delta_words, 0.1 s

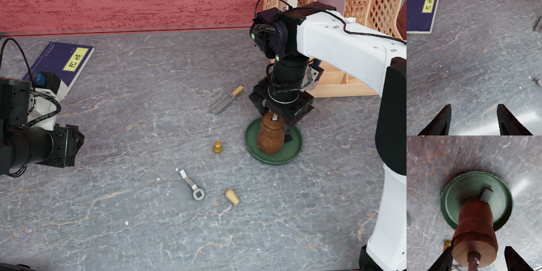R 154 613 457, 1 100 -1, 68 -2 -73, 57. L -252 549 367, 14 76 63, 98 -3 -19, 54. Camera 714, 0 83 56, 100 0 0

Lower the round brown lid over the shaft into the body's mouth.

R up 27 near 2 ccw 1 open 1 L right 55 down 11 near 5 tipnear 13 ccw 15 tipright 2 close 8
